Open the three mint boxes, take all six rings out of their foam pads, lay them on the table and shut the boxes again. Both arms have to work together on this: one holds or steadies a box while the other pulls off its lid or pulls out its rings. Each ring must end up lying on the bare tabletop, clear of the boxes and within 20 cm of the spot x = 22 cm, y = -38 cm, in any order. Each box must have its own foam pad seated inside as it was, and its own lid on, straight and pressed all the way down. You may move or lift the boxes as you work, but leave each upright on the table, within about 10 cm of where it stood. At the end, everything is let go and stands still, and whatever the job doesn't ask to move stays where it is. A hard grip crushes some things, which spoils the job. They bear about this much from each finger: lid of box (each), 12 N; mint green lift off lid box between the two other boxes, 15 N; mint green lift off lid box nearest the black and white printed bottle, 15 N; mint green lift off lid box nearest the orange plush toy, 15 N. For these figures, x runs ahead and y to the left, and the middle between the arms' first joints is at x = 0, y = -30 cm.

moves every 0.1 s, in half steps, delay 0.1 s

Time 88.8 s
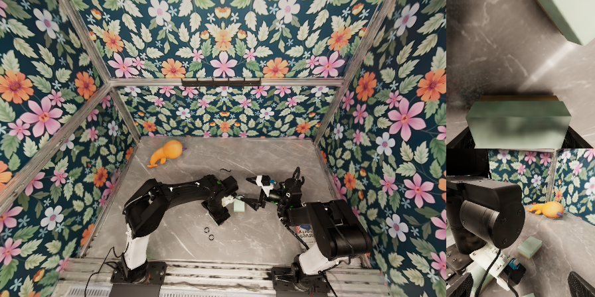C548 R517674347406506533533499594092 L485709331498600495563498423081

R502512490492498500500 L497516516504496501500
R501512492492498500500 L497514516504496501500
R503512493492498500500 L497514514
R502512490492496500500 L495514513
R502512490492496500500 L495514513504496503500
R502512490492498500500 L495514513
R502512490492498500500 L495514513
R502512490492498500500 L495514513
R502512490492498500500 L495514513
R502512490492496500500 L495512513
R503510493494498501500 L495512513
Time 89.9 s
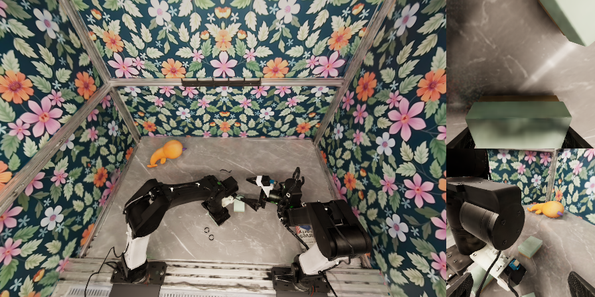C548 R517674347406506533534500594092 L485709331497600496563498423081

R501508494494498499500 L495512515
R501508494494498499500 L497512514
R501506494 L497512516
R501504496 L497512516
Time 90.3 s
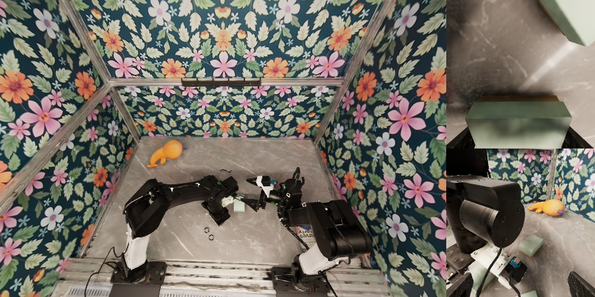C548 R517675347406507533534502594092 L485709331497600496563498423081

R501502496 L497512516
R501502496 L497512516
R501500496 L497512516
R501500496 L497512514
R501500496 L498512512
R501500496 L498512512
R501500496 L498512510
R501500496 L498512512
R501500496 L498512512
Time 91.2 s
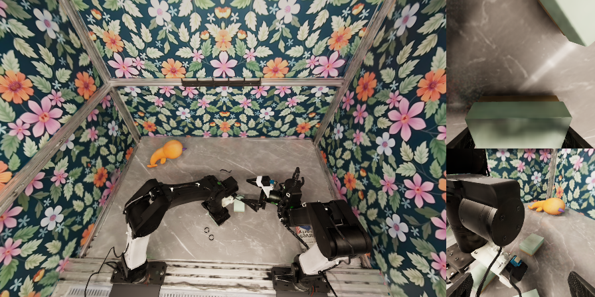C548 R517675347406507533534503594092 L485709331497600496563498423081

R501498496 L498512510
R498496498 L498512510
R498496498 L498512512
R498496498 L498512512
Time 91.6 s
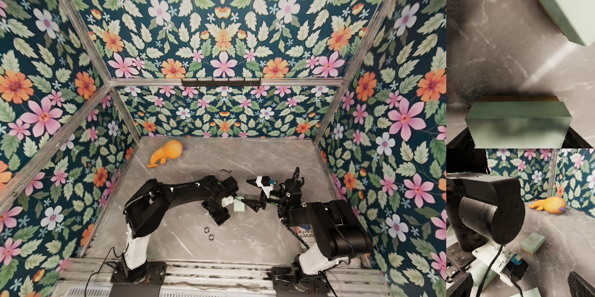C548 R517676346406508533533504594092 L485709331497600496563498423081

R498496498 L498512512502496502512
R498496498 L498512512502496502512
R498496498 L498508510502496500508
R498496498 L497496507
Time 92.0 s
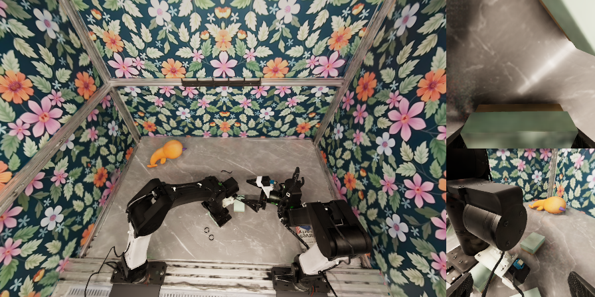C548 R517676346406508533533504594092 L486712331497600496563499423092

R498496498 L498492510
R500496498 L500490510
L500468510
L498446510
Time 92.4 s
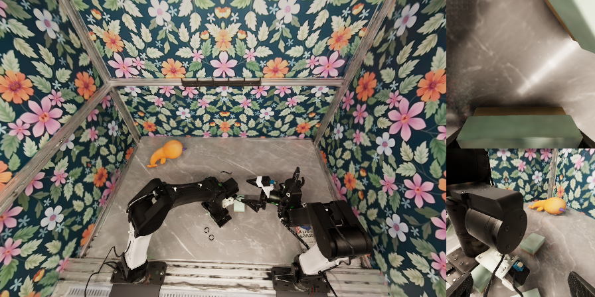C548 R517675346406507533533503594092 L486712331497600496563499423092

L498426510
L500410510
L497400516
L492398519
